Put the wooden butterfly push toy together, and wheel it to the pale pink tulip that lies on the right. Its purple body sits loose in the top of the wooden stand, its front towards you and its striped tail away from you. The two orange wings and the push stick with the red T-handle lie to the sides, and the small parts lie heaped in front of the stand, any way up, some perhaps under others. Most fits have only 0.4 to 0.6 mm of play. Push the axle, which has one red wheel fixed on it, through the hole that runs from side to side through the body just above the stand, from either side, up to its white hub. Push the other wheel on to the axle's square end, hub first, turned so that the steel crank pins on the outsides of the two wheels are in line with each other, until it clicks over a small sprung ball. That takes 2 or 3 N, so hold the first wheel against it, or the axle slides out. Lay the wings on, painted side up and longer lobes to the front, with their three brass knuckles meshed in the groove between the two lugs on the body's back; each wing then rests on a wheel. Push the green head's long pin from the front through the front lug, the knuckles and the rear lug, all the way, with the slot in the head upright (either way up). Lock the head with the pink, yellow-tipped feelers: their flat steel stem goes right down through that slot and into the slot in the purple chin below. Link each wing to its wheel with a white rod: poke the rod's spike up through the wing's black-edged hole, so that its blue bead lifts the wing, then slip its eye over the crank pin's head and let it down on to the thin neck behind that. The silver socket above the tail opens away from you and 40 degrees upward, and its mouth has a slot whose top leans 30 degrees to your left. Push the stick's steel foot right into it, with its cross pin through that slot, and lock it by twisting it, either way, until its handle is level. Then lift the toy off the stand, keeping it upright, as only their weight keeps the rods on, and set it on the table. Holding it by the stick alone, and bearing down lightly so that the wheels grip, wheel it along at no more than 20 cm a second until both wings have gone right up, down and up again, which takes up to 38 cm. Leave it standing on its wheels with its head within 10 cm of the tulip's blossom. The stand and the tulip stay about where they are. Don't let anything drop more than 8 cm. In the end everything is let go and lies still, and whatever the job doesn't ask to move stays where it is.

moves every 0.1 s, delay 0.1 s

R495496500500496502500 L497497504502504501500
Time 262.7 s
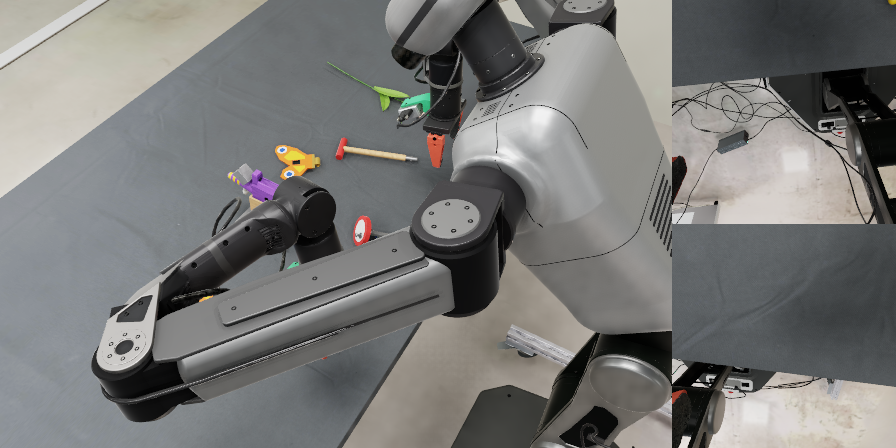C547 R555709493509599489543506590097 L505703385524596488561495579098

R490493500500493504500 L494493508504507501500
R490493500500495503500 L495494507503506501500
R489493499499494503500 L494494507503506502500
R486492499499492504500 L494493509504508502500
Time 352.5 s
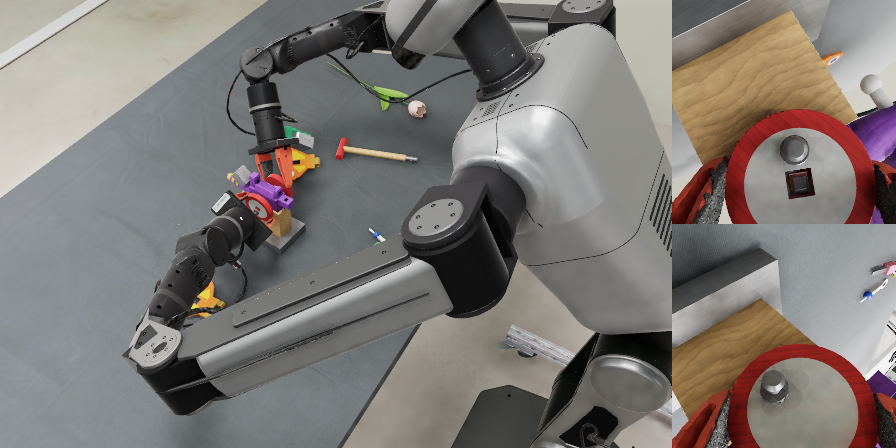C547 R473718476519570431560436452059 L464720466525546585428450549060

L502500501
L502500501
L502499501
L502499501
L502499501
L502500501
L502500502
L503499503
L503499503
L504499503
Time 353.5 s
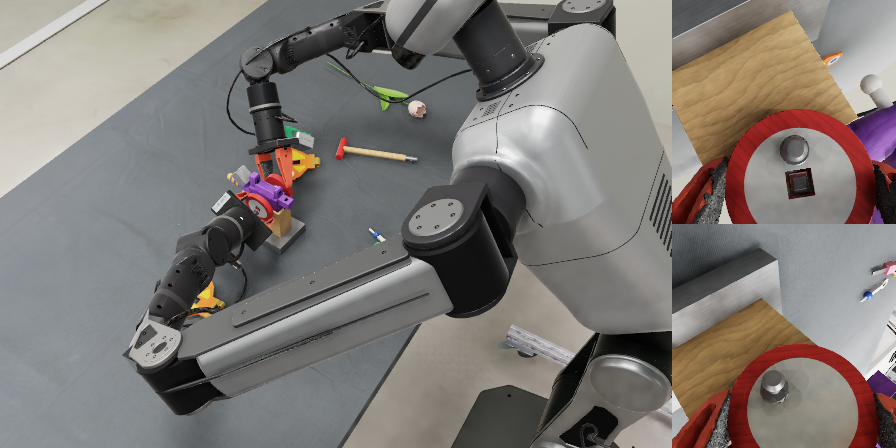C547 R473718476519570431560436452059 L464720466525547585428450549060

L504499503
L503499503
L503499503
L503499503
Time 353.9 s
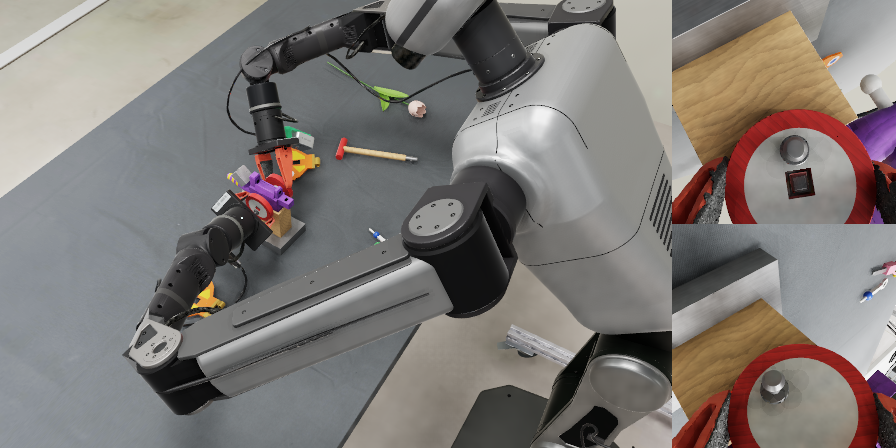C547 R473718476519570431560436452059 L464720466525547585428450549060

L503499503
L503499503
L503499503
L503499503
L503499503
L504499503
L503499503
L503499503
L503499503
L504499504
L504499505
L504499505
L504499505
L504499505
L504499505
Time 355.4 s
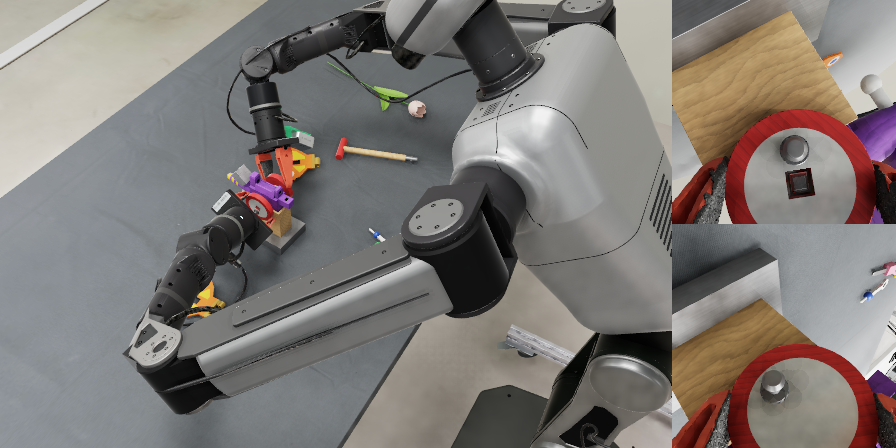C547 R473718476519570431560436451059 L464720466525547585429450549060

L504499504
L504499504
L504499505
L503499505
L503499504
L504499504
L504499505
L504498505
L504499504
L504499504
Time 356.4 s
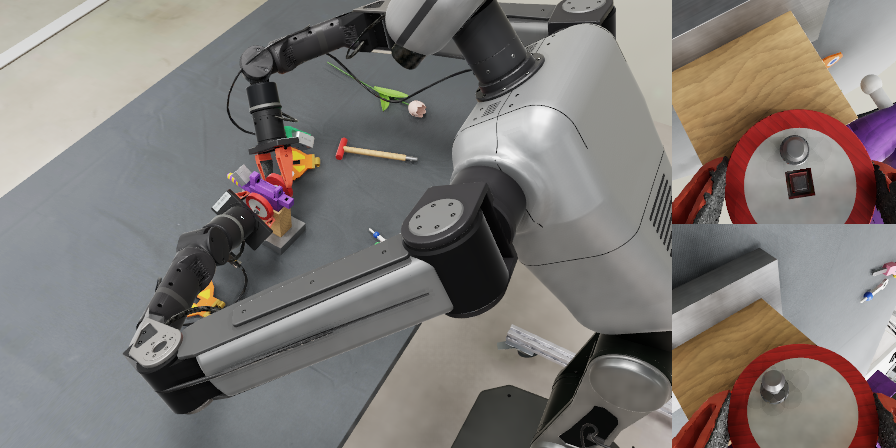C547 R473718476519570431560436451059 L464720466525547585428450549060

L504499505500501500490
L505499506
L505499507
L505499507
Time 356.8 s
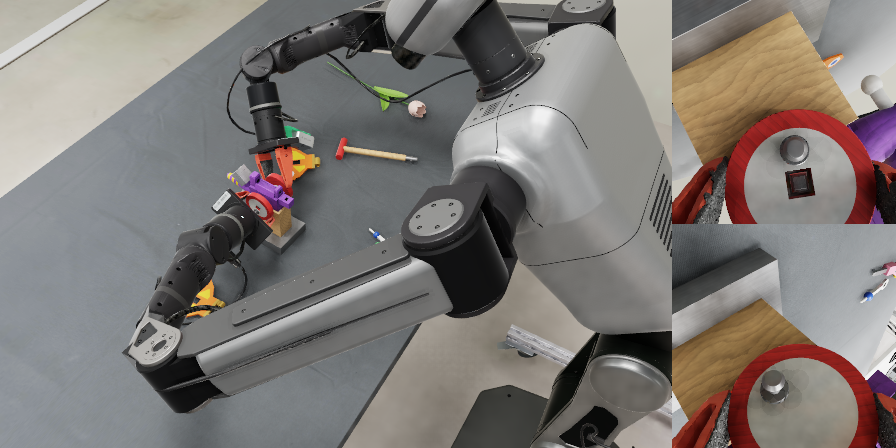C547 R473718476519570432560436451059 L464720466525548584429450549060

L505499506
L505499506
L505499506
L505499506
L505499506
L505499506
L505499506
L505499506
L505499506
L505499506
L505499506
L505499506
L505499506
L505499507
L506498507
L507499508
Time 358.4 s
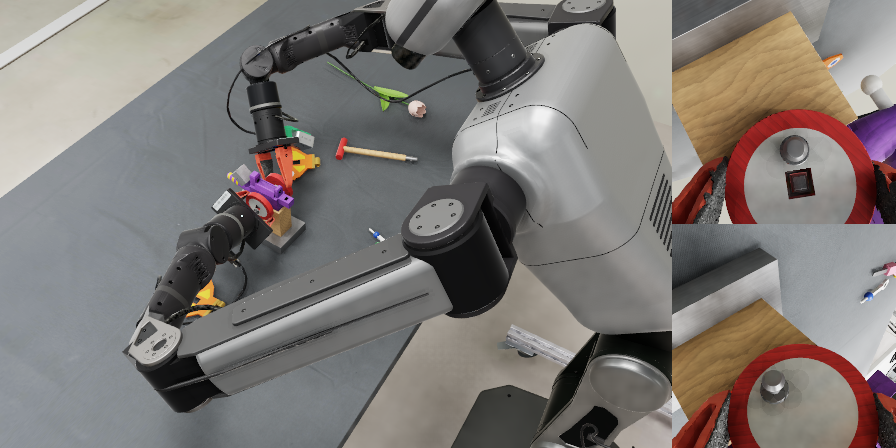C547 R473718476519570432560436451059 L464720467525548584428450549060

L506499507
L506499507
L506499507
L506498507
L507498507
L506499507
L506499507
L506498507
L507498507
L506499507
L506499507
L506499507
L507498507
L506498506
L505499505
L505499505
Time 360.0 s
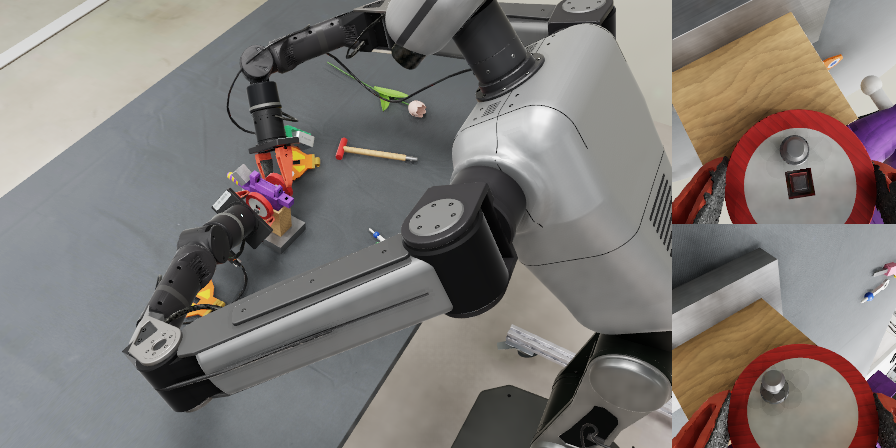C547 R473718476519570432560437451059 L464720467524548584429450549060

L504499504
L503499503
L503499502
L502499502
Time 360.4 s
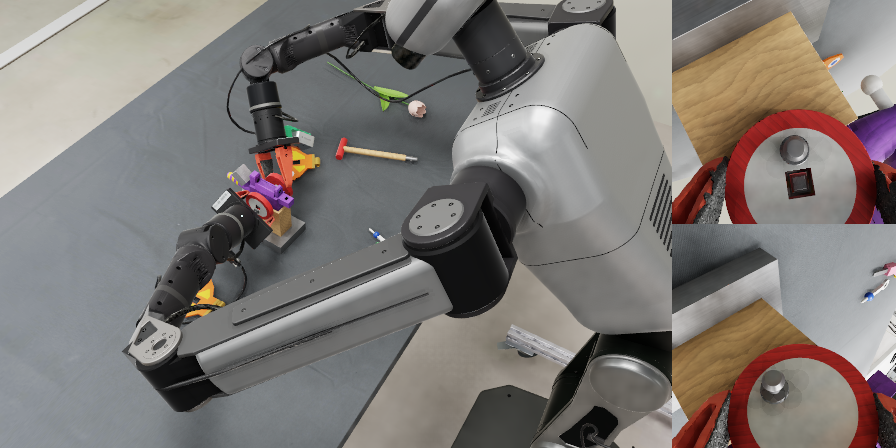C547 R473718476519570432560437451059 L464720467525548584429450549060

L502499501
L501499500
hold
L500499499
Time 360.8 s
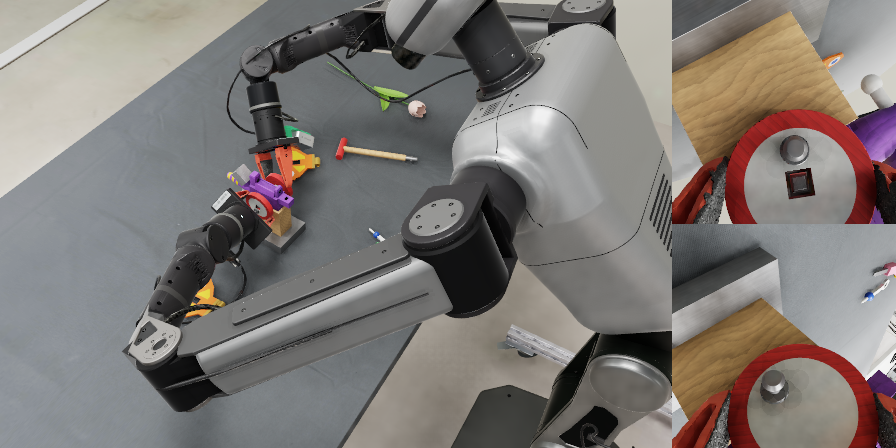C547 R473718476519571432560437451059 L464720467525547584429450549060

L500499498
L500499498
hold
hold
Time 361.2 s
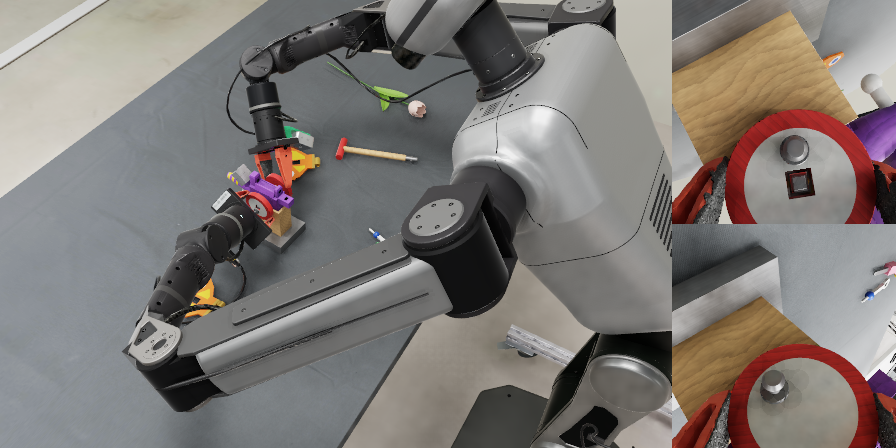C547 R473718476519571432560437451059 L464720467525547584429449550060

hold
hold
hold
hold
hold
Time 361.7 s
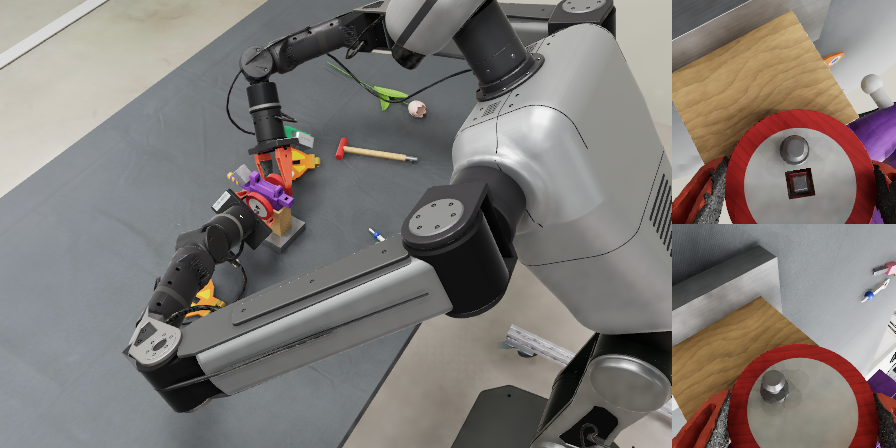C547 R473718476519570432560437451059 L464720466525547585429450549060

hold
R500500500 L500500500
R500500500500500500519 L500501500500500500519
R500500500500500500519 L500501500500500500519
R500500500500500500516 L500501500500500500517
R499497505 L496504498
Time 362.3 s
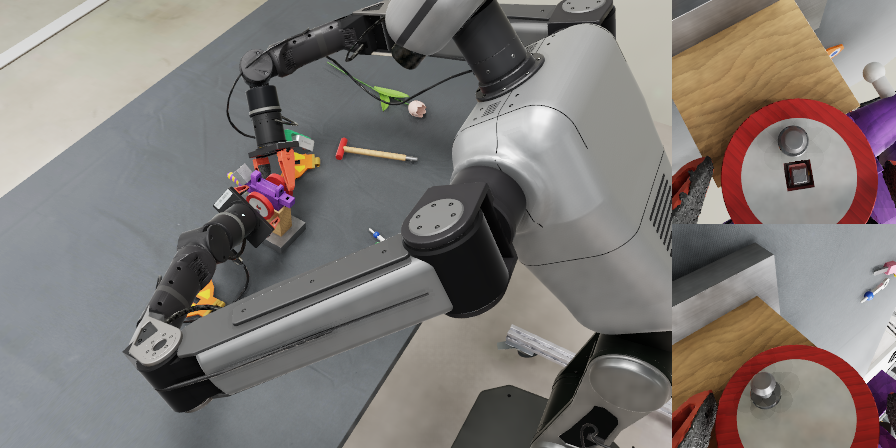C547 R473719474519570431560436452077 L466718467527545585429450549077

R499497505 L495504497
R499497505 L495504497
R499498504 L496503498
R499495506 L496500495
R499493509 L496497492
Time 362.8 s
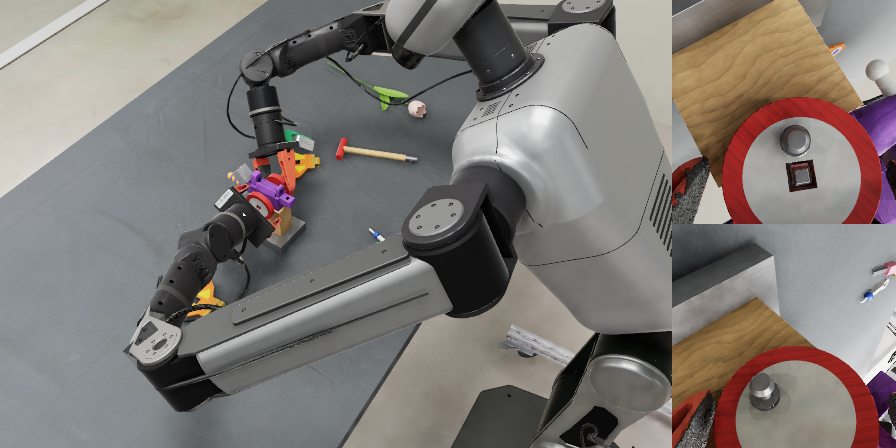C547 R473719474520570431560436452077 L466719467527545585429450549078

R497491510 L495496490
R496492510 L496495490
R497493511 L496495492
R497493510 L496495493
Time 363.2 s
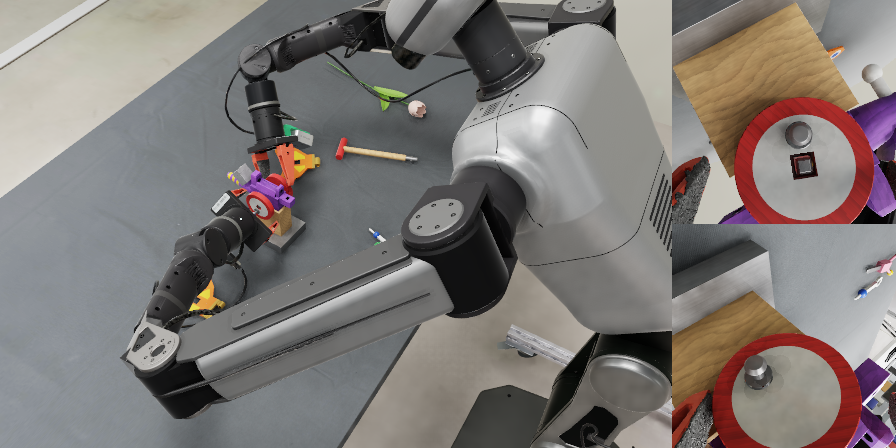C547 R473716476520569431560436453077 L464718464526546585429450549078

R497494509 L496495493
R497495508 L497496495
R498496507 L497496495
R498496507 L498496496
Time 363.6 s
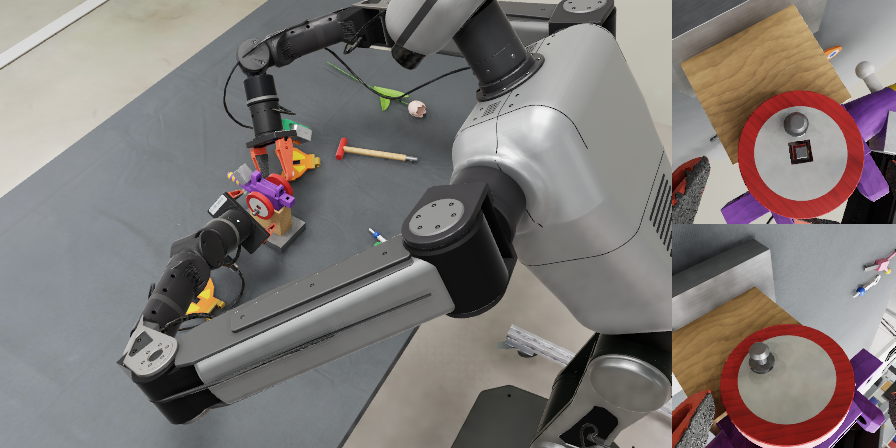C547 R472714478520570431560436453077 L464717462526546585429450549078

R498496508 L497496495
R498496507 L497497496
R498496507 L497497496
R499496506 L498497497
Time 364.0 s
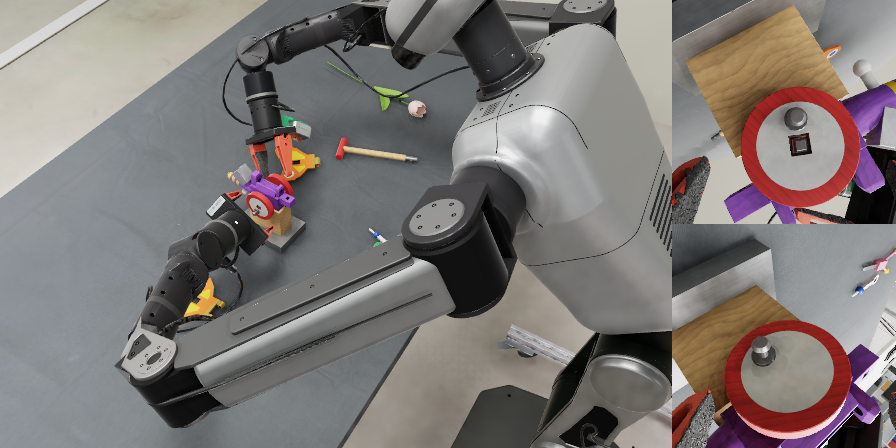C547 R472713479520570431560436453077 L463716460526546585428450549078

R499497506 L498497497
R499497506 L498497497
R499497506 L498497497
R498497506 L498497497
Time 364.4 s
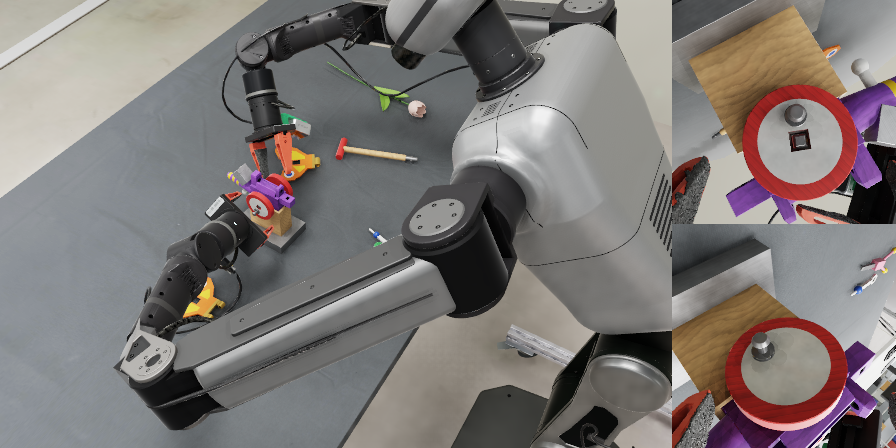C547 R472713479520570431560436453077 L463716460526546585428450549078

R498497506 L498497497
R499497506 L498497497
R499497506 L498497497
R499497506 L498497497
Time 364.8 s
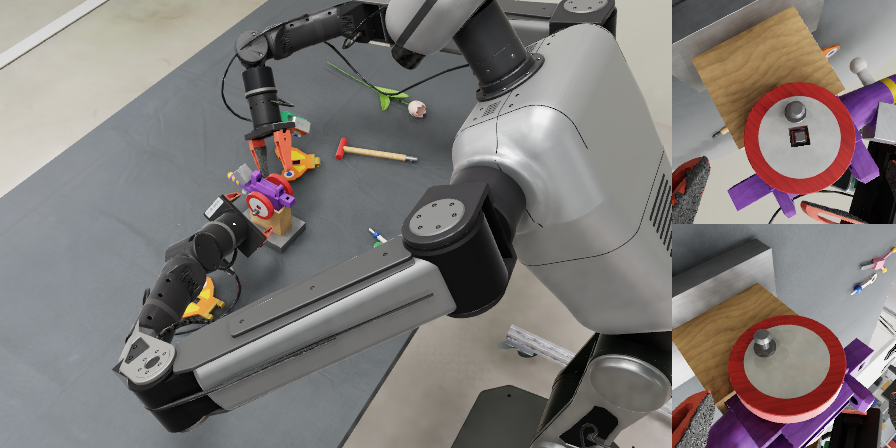C547 R471712480520570431560436452077 L463715459526546585428450549078

R498497506 L498497497
R498497506 L498497498
R499497505 L498497498
R499498504 L498497498
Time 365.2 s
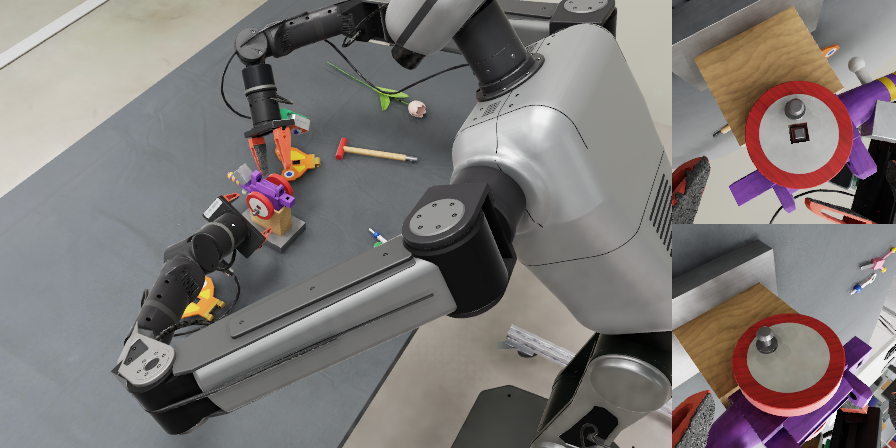C547 R471711481520570431560436452077 L462715458526546585428450549078

R499498503 L499498499
R499499503 L499498500
R500499503
R499499503 L499498500
R500499502
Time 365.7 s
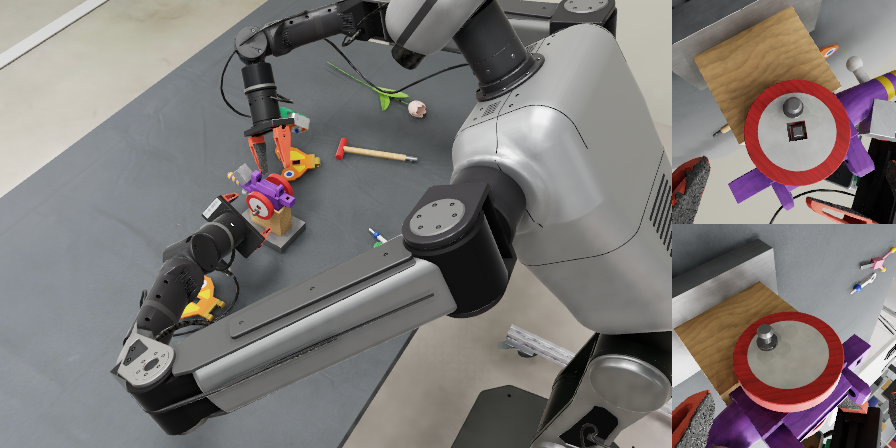C547 R471711482520570431560436452077 L462714458526546585429450549078

hold
hold
hold
hold
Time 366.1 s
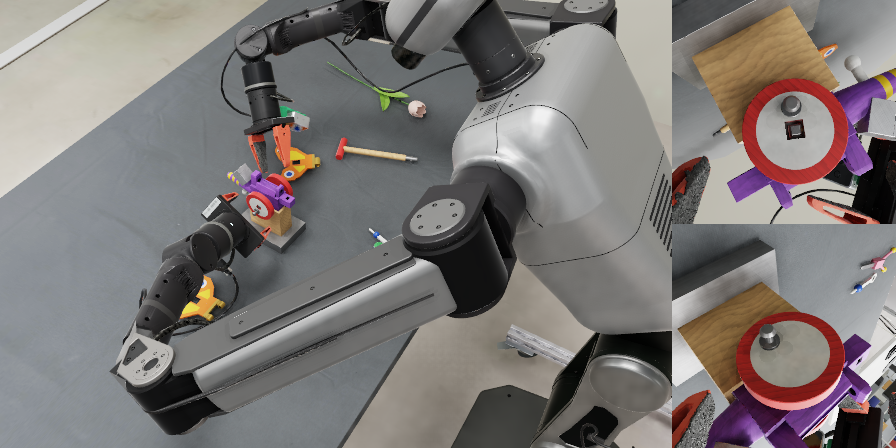C547 R471711482519570431560436452077 L462714458526546585429450549078

hold
R500499502 L500500500502504507500
R500497503 L500500500504507513500
R500496504 L500500500504508514500
R500496504 L500500500504507513500
R500497505 L500500500504506512500
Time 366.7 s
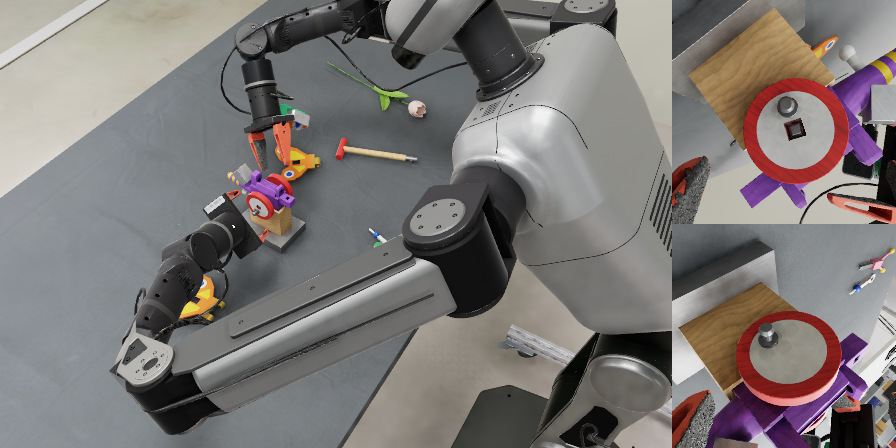C547 R471710483520570431560436452077 L462714457526546585445435553078

R499497504 L500500500504506511500
R499497504 L500500500503505510500
R500497503 L499500501502503507500
R500498502 L499500501503504508500
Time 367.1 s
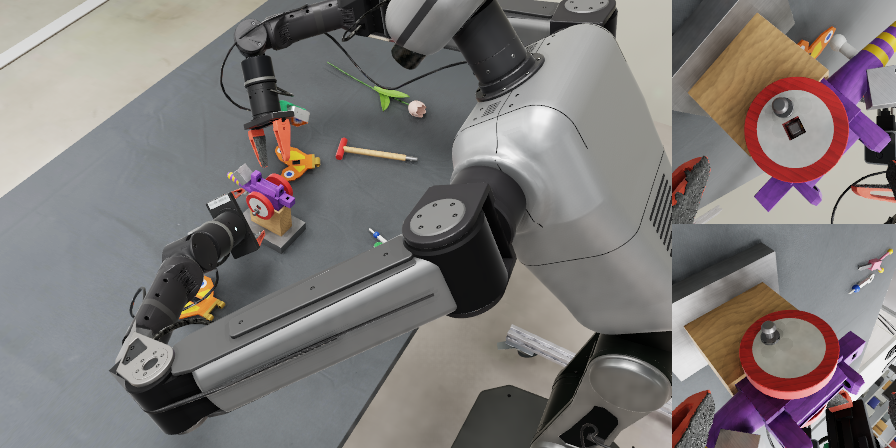C547 R471709484519570431560436452077 L462714457526547585457427553078

R500498502 L500500501503505509500
R500498502 L500500501503504508500
R500498503 L499500501503504508500
R500498503 L500500500503505509500
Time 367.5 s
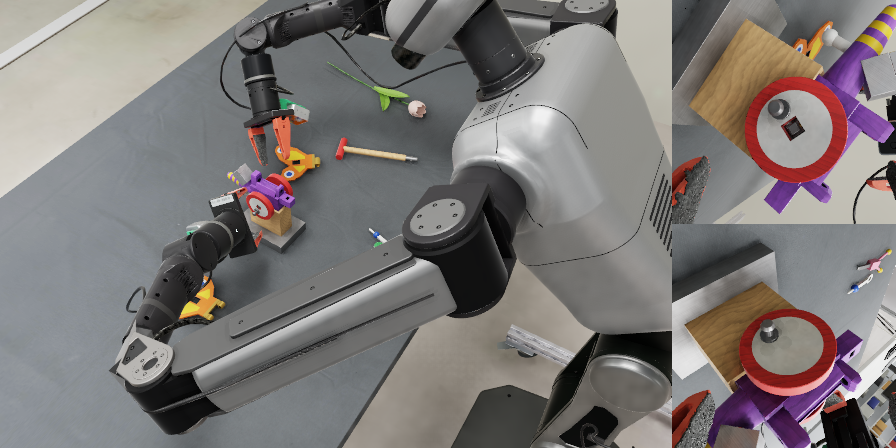C547 R471708485520570431560436452077 L462714457526547585472420553078

R500498503 L500500500503505509500
R500498503 L499500501503504508500
R500498503 L499500501503504508500
R500498503 L499500501502504508500
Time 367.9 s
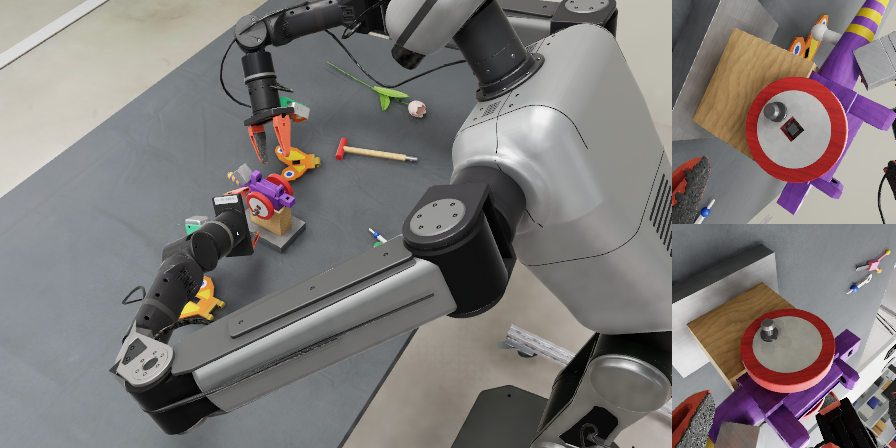C547 R471708486520570431560436452077 L462714457526547585486415551078

R500497503 L500500501502504508500
R500498502 L500499501503505509500
R500499502496484516500 L501500500508514524500
R500499501491468531500 L500500501513522539500
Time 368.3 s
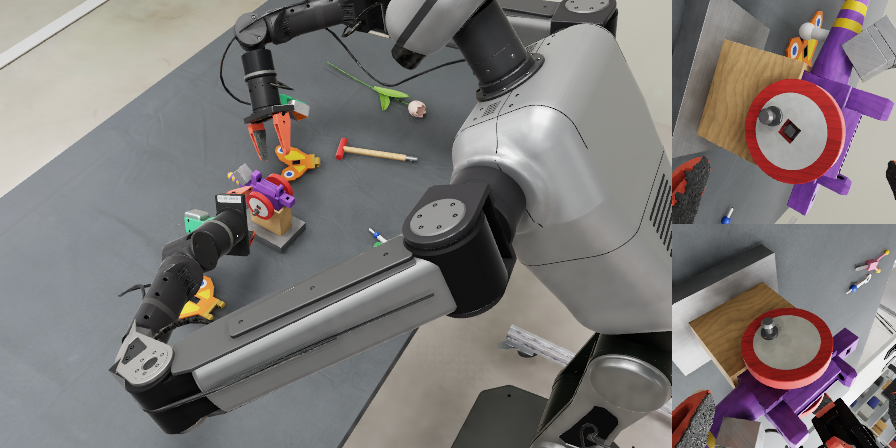C547 R471707487519570431571441460077 L462714457526547585510412545078

R499500501490464536500 L500500501514524544500
R499500499490464536500 L500500501514524544500
R500501497490463536500 L500500501515525545481
R500501497490463536500 L500500501514524544481
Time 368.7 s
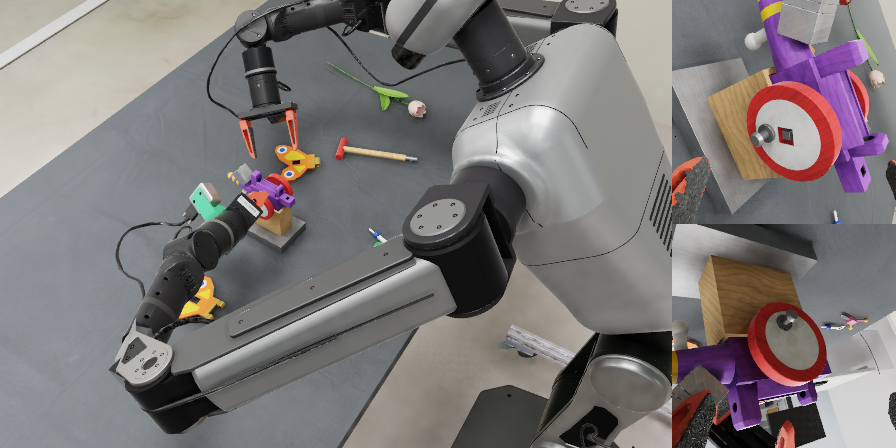C547 R471707489518570431598488514077 L463714457526546585576436512071

R500501496490463536500 L500500500514524544489
R500501496490463536500 L501500500515525545500
R500501496490463536500 L500500500514524544500
R500501496490463535500 L500501500514524544500
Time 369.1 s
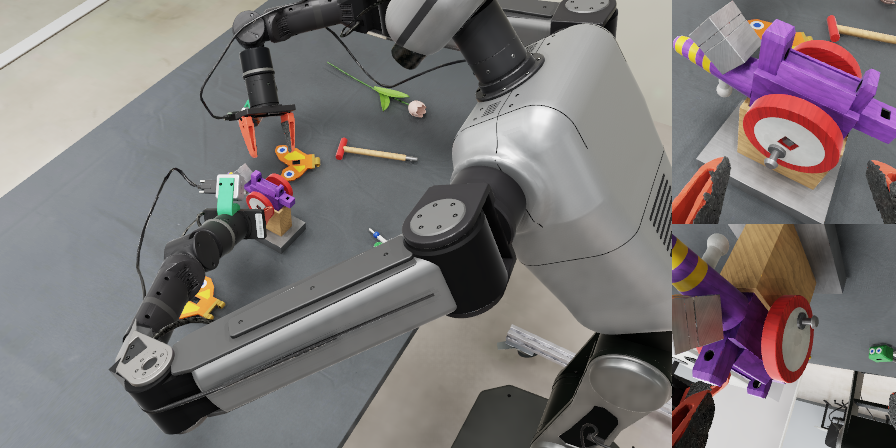C547 R471707489518570431567542560077 L463714457526546585596497472060

R500501497490463535500 L500501500508514526500
R499501496490463536500 L500501500502503505500
R499500496490463536500
R499500497490463536500
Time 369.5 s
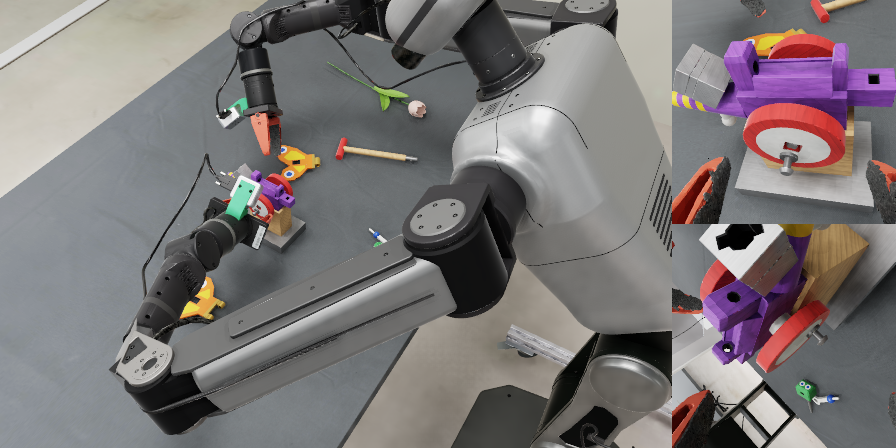C547 R471707489518570431506569572077 L463714457526546585590521461060

R499500497490463537500
R499499497490463537500
R500499497490463536482
R500499498490463536482
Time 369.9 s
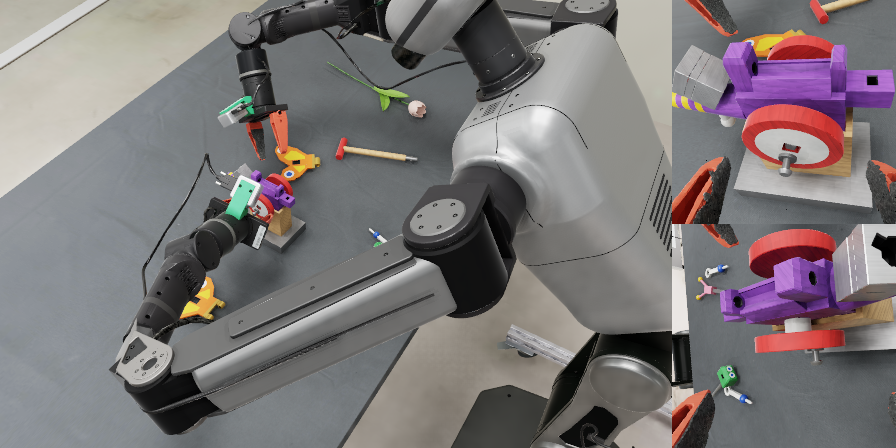C547 R471707488519569431427558538070 L463714457526546585590521461060

R500499498490463537489
R499499499490463537500
R500499500490463537500
R500499500490463536500
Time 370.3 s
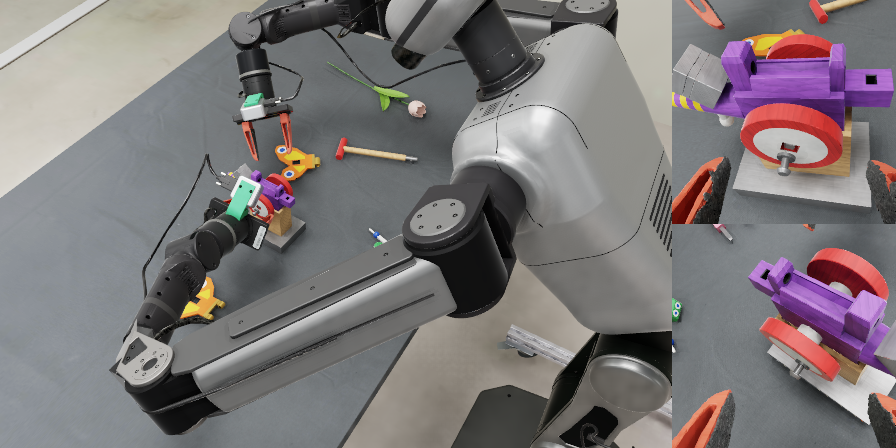C547 R471707487520569431402509481059 L463714457527546585590521461060

R501500500494479520500
R500500500499496505500
hold
hold
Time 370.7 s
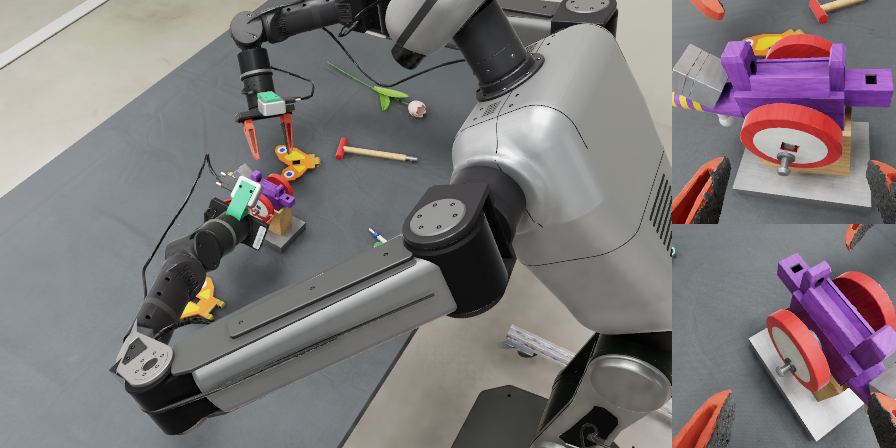C547 R471707487520569431407490464059 L463714457527546585590521461060

hold
L500501499500501502500
L500505498498504506500
L500511496496508511500
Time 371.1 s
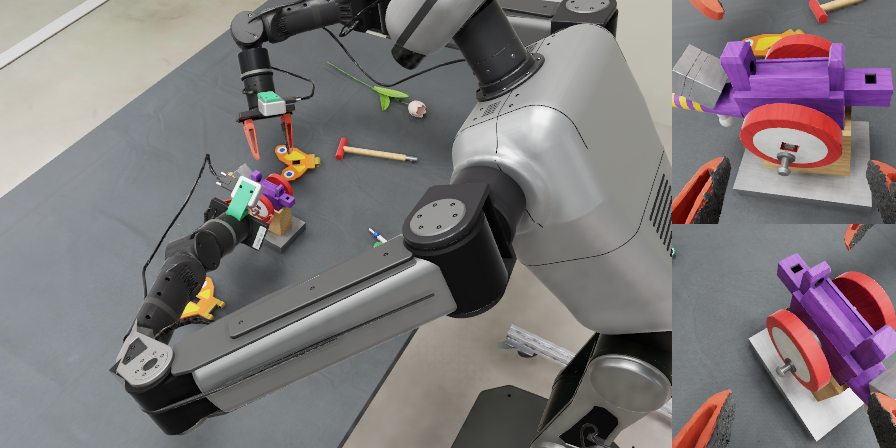C547 R471707487520570431407490464059 L463715457527547584589522460060

L499515493494513516500
L496517492492517520500
L493519489490520523500
L490520486489523525500
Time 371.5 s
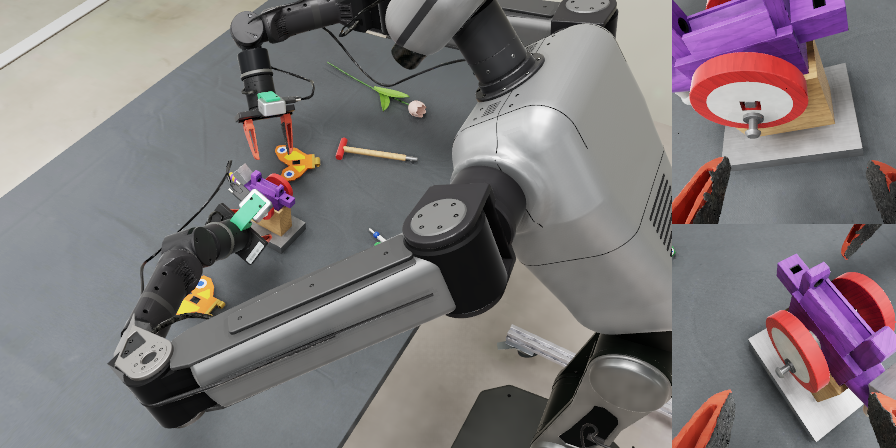C547 R471707487519570431407490464059 L463723452530564570568538437060

L486519483488526526500
L482518480487528526500
L478515477486529525500
L476511475485529522500
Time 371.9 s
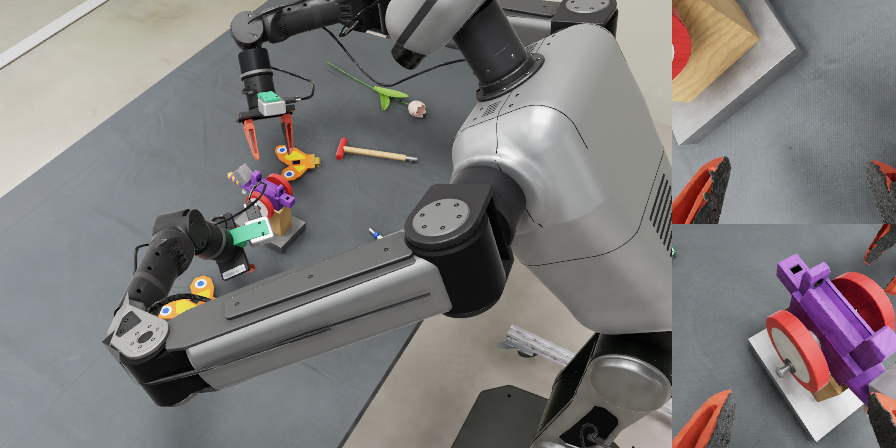C547 R471707487519570431407490464059 L457732442526586544522540411060

L474506474485529520500
L472502475485528518500
L472499475485526516500
L474495478485523513500
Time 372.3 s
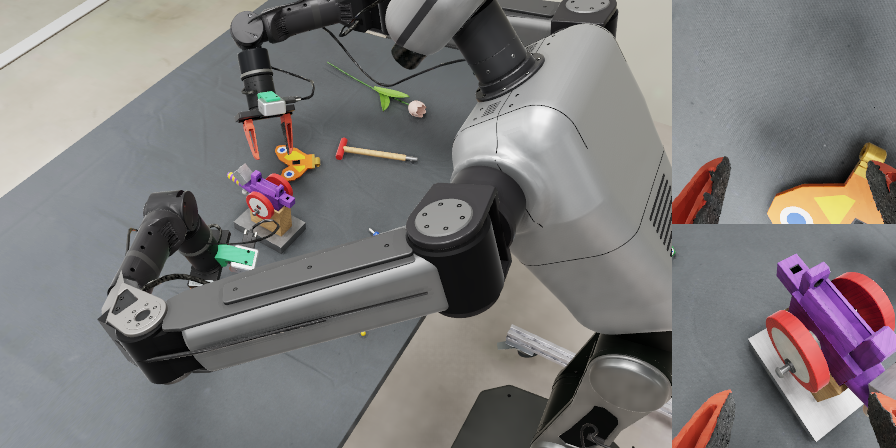C547 R471707487519570431407490464059 L448734431517597519481522404060

L477492480486520510500
L480491485489516508500
L484492489492512506500
L490495494495507504500
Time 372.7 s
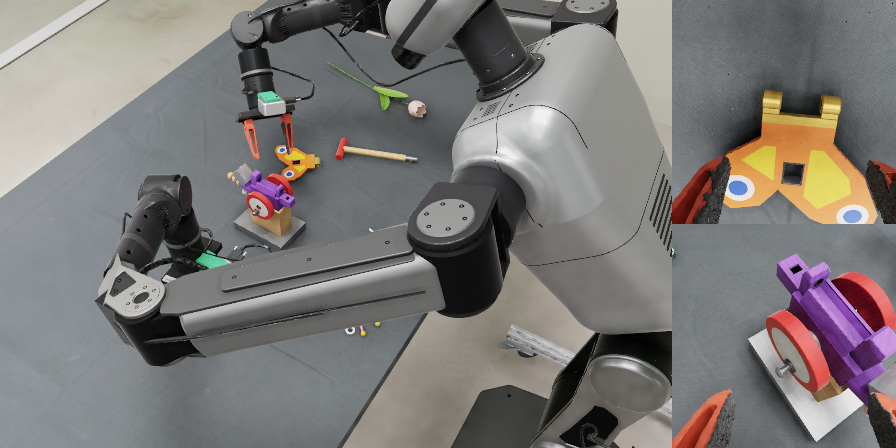C547 R471707487519570431407490464059 L440732422507600496452500412060

L494497499498502502500
L497498501
L497498501
L497497501
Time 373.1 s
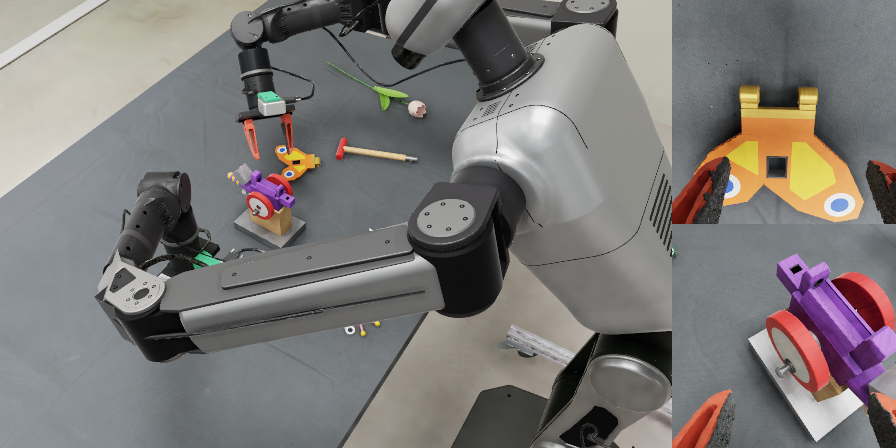C547 R471707487519570431407490464059 L439732422505600494451498413060

L497498501
L498498501
hold
R502502502501498501500
R507510507504492504500
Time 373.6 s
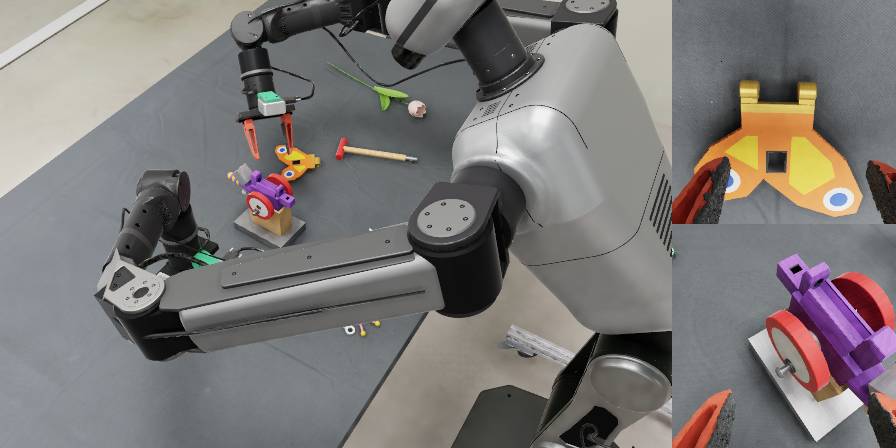C547 R471707487520570431407490464059 L438731422505600494451497413060

R513520515508484509500
R519528523511477512500
R523532531513471514500
R524534536515467514500
